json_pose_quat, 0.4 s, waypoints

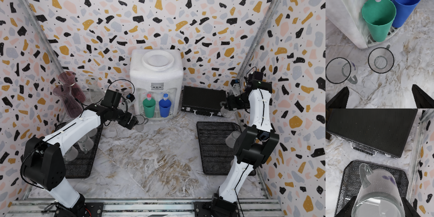R 451 -427 223, 44 7 -89, 16 -99 0, 64. L 403 114 166, 50 -39 -77, -58 -82 3, 97. Camera -127 -31 872, 65 -3 -76, -1 -100 4
{"right": {"position": [0.451, -0.427, 0.223], "rotation": [0.020, -0.970, -0.076, -0.228], "gripper": 0.064}, "left": {"position": [0.403, 0.114, 0.166], "rotation": [0.116, 0.900, -0.279, 0.315], "gripper": 0.097}}

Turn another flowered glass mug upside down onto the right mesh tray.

{"right": {"position": [0.432, -0.439, 0.164], "rotation": [0.019, -0.984, -0.129, -0.119], "gripper": 0.048}, "left": {"position": [0.416, 0.101, 0.116], "rotation": [0.091, 0.908, -0.302, 0.276], "gripper": 0.098}}
